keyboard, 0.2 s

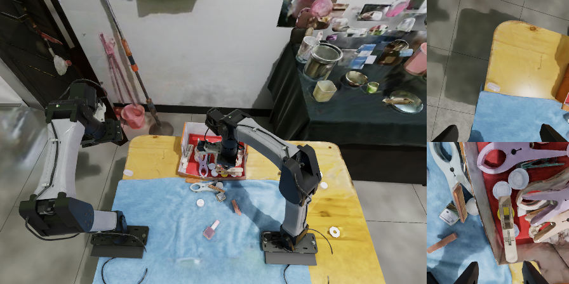R 73 786 430, 1 100 0, 23 0 97, 44. L -343 665 451, 0 94 33, 97 -7 21, 79. Camera 923, 2 83 55, 100 -3 0

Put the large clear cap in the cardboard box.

R> d20 r4 e8 z3 L> d2 f20 s3 k3 q7 l2 x5
